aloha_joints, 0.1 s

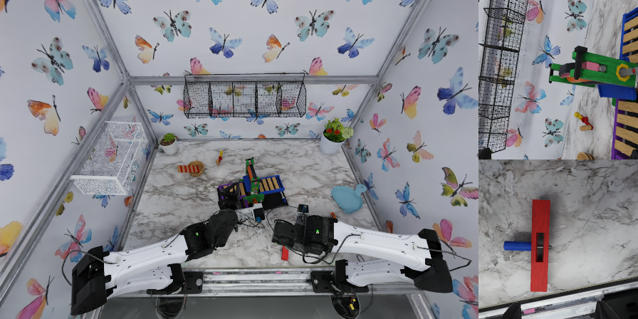R joints 73 72 60 -79 20 83, 109 -141 146, 32 -9 -94, -18 -98 4, 52. L joints -65 59 35 5 -42 60, 240 67 239, 91 -34 -23, -31 -20 -93, 94. Camera -117 68 881, 63 0 -78, -1 -100 0
[-1.137, 1.025, 0.615, 0.093, -0.741, 1.052, 0.99, 1.268, 1.254, 1.056, -1.373, 0.353, 1.450, 0.55]

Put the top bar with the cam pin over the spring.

[-1.137, 1.025, 0.615, 0.093, -0.741, 1.052, 1.00, 1.482, 1.273, 1.026, -1.384, 0.497, 1.775, 0.55]
